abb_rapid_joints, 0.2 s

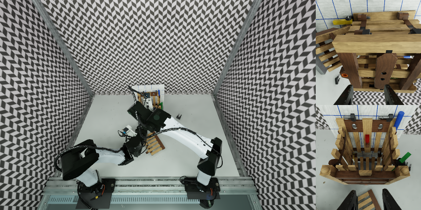R joints 58 100 108 -59 42 38, 320 -6 311, 81 3 -59, 7 -100 4, 33. L joints -59 95 32 61 -48 -89, 312 32 182, 98 -20 -5, 4 -5 100, 39. Camera -113 -59 887, 63 1 -77, 0 -100 -1
T_ROB_R: MoveAbsJ [58.0,99.8,107.5,-59.5,42.1,37.9], vmax, fine, tool0;
T_ROB_R: g_MoveTo 32.9;
T_ROB_L: MoveAbsJ [-58.7,94.7,32.1,61.1,-47.6,-88.7], vmax, fine, tool0;
T_ROB_L: g_MoveTo 38.8;

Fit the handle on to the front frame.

T_ROB_R: MoveAbsJ [58.4,99.4,109.1,-58.9,44.0,38.0], vmax, fine, tool0;
T_ROB_R: g_MoveTo 31.5;
T_ROB_L: MoveAbsJ [-58.7,93.5,32.9,64.5,-47.6,-87.7], vmax, fine, tool0;
T_ROB_L: g_MoveTo 38.1;
